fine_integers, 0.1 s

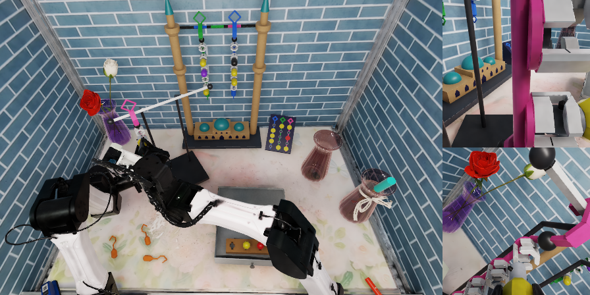R 352 204 347, 89 45 -3, 33 -61 72, 21. L 416 226 143, 48 -88 0, -88 -48 2, 20. Camera -89 -39 847, 65 3 -76, 1 -100 -3
35221,20388,34681,16910,12454,20080,2125,41594,22641,14338,15720,-9191,15505,1974

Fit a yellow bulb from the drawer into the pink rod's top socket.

35106,20183,35225,16885,12346,20211,1060,41594,22641,14337,15729,-9181,15489,832
